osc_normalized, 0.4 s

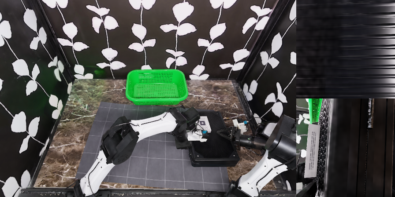R 274 -318 70, 41 81 -41, -7 -42 -90, 81. L 226 -138 61, -12 -34 -93, -99 1 13, 11. Camera -124 40 860, 63 1 -77, 1 -100 0

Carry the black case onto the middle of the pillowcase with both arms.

[-0.030, 0.280, 0.011, 0.023, -0.056, 0.045, -0.61, -0.010, 0.263, -0.018, -0.001, -0.047, -0.012, 1.00]
